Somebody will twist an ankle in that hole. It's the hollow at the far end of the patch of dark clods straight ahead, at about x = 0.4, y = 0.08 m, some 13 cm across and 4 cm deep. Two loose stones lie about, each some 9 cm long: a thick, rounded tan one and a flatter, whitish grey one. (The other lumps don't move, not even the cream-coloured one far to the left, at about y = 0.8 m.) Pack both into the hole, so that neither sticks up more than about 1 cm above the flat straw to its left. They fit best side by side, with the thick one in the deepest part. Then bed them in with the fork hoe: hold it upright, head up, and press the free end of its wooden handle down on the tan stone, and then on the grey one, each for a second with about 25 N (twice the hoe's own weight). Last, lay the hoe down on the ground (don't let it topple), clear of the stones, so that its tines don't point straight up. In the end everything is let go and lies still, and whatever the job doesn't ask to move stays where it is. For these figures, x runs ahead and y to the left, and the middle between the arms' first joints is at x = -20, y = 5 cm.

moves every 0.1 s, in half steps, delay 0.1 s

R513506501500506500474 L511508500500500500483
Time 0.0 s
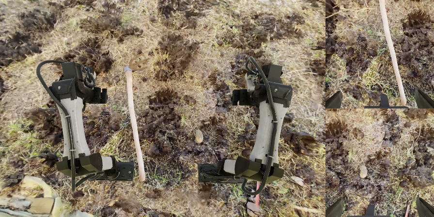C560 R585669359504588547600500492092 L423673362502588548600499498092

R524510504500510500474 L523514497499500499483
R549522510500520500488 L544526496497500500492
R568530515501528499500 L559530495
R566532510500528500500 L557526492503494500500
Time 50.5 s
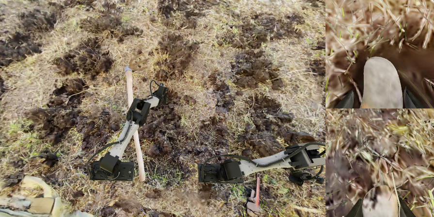C560 R706787288555573460440501420043 L493800443509579561599500484062

R482512498504498507490 L503498503500502500460
R482512498504498507490 L496498504501498501460
R482512498504498507490 L496498504501498501460
R482512498504498507490 L496498504501498501460
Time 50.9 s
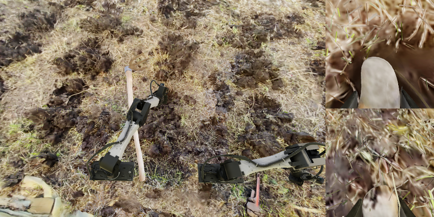C560 R706787288555573460440501420043 L495800443511579561599499483052

R483512497504498507490 L496498504
R482512498504498507490 L496498504
R482512498504498507490 L496498504
R482512498504498507490 L496498504
R482512498504498507490 L496498504
R482512498504498507490 L496498504
R482512498504498507490 L497498503
R483512497504498507490 L497498503
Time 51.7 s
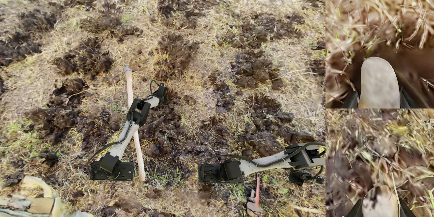C560 R706787288555573460440501420043 L494800443511579561599500483052

R482512498504498507490 L497498503
R482512498504498507490 L497498503
R482512498504498507490 L497498503
R482512498504498507490 L497498503
R483512497504498507490
R482512498504498507490
R482512498504498507490 L497494500
R482512498504498507490 L494488497
R482512498504498507490 L493482493
R482512498504498507490 L492476489
R482512498504498507490 L489476483496498501490
R482512498504498507490 L487476482491498503490
R482512498504498507490 L487478482491498503490
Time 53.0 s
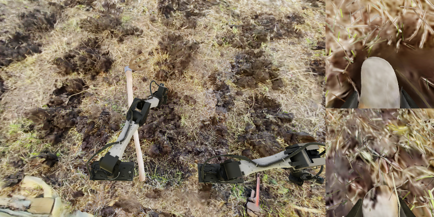C560 R706787288555573460440501420043 L494799443511578562599500483052

R483512497504498507490 L489480480490496501490
R483512497504498507490 L487482479490496501490
R482512498504498507490 L489484480490496501490
R482512498504498507490 L490486482490496501490
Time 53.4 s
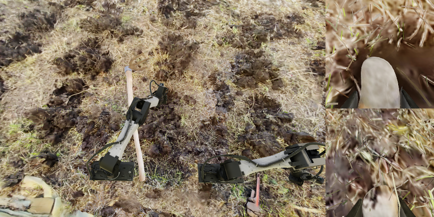C560 R706787288555573460440501420043 L494799442510579561599500484052

R482512498504498507490 L492486483493496501490
R483512497504498507490 L492486483493498501490
R483512497504498507490 L492488483493498501490
R482512498504498507490 L492488483493498501490
R482512498504498507490 L492488483493498501490
R482512498504498507490 L492488483493498501490
R482512498504498507490 L494488486494494503490
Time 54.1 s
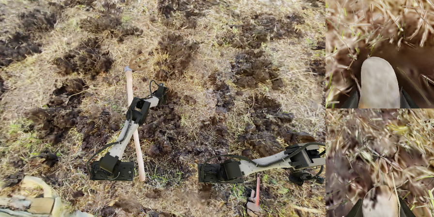C560 R706787288555573460440501420043 L493798442510579560599499485052

R482512498504498507490 L497494491496490501490
R482512498504498507490 L501496496500486500490
R483512497504498507490 L506498500503484500490
R482512498504498507490 L506508500503486503490
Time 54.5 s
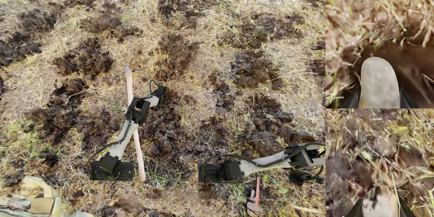C560 R706787288555573460440501420043 L492797441508580560599499489052

R482512498504498507490 L504516499503490503490
R482512498504498507490 L507518499
R482512498504498507490 L511522494
R482512498504498507490 L514530494
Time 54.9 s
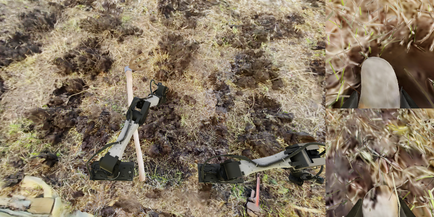C560 R706787288555573460440501420043 L491797442503580560600500494052

R482512498504498507490 L511532494
R482512498504498507490 L513534493
R482512498504498507490 L514538492
R482512498504498507490 L514538492
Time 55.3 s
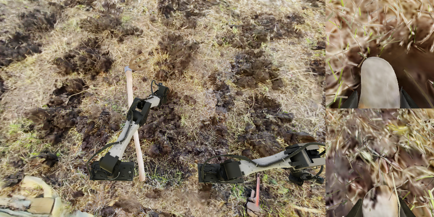C560 R706787288555573460440501420043 L492798442501579562600502495052

R482512498504498507490 L513536490496504496490
R483512497504498507490 L511534489496504496490
R482512498504498507490 L511534489496504496490
R482512498504498507490 L511534489496504496490
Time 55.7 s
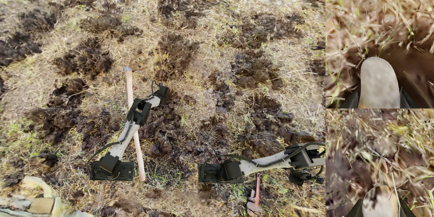C560 R706787288555573460440501420043 L492798442501579562600503495052

R482512498504498507490 L511532489497504494490
R483512497504498507490 L511534489497504494490
R483512497504498507490 L510534487496504496490
R482512498504498507490 L509518492497504494490
R482512498504498507490 L509502494497504494490
R482512498504498507490 L509494497496508496490
R483512497504498507490 L511484500497512494490
R482512498504498507490 L514484500497518494490
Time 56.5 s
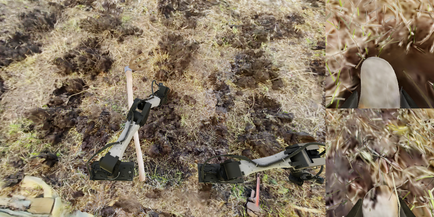C560 R706787288555573460440501420043 L492798442501579562600503495052

R482512498504498507490 L517484500497522494490
R482512498504498507490 L518486499499524496490
R482512498504498507490 L518488499500524497490
R482512498504498507490 L517494497500518497490
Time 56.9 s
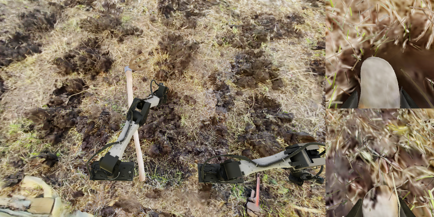C560 R706787288555573460440501420043 L492799442506580560599502487052

R482512498504498507490 L516500499499514496490
R482512498504498507490 L513500499499510496490
R483512497504498507490 L513504499500508494490
R483512497504498507490 L513510499500506497490
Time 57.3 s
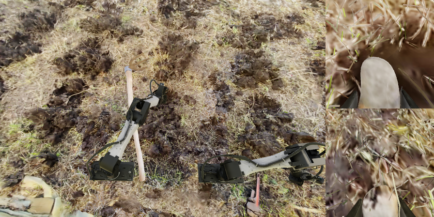C560 R706787288555573460440501420043 L493799442509580560599502483052

R483512497504498507490 L513512499
R482512498504498507490 L513516499
R483512497504498507490 L513522499
R482512498504498507490 L511520497
